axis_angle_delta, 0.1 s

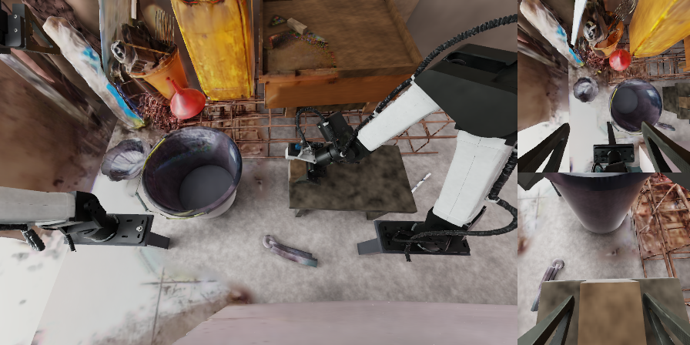R 231 -119 245, 2 61 -79, 100 -2 1, 93. L 275 444 634, 48 -1 -88, -1 -100 0, 94. Camera -88 -2 872, 43 3 -90, 3 -100 -1

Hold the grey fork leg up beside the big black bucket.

right position: 0.2 0.0 0.1; rotation: -0.64 -0.76 -0.07 0.5; gripper: 9.4
left position: 0.0 0.0 0.0; gripper: 9.3
